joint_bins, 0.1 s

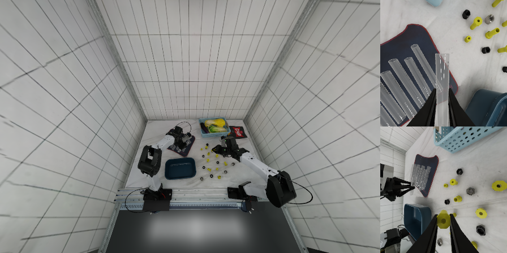R joints 27 73 44 -20 -21 36, 293 -127 127, 44 56 -70, 4 -79 -61, 21. L joints -20 103 72 -39 19 29, 357 115 84, 20 -41 -89, -80 -59 10, 18. Camera -126 69 923, 64 0 -76, -1 -100 0

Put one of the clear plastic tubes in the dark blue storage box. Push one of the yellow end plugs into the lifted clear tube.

132 131 128 140 125 139 14 132 126 125 129 137 139 9
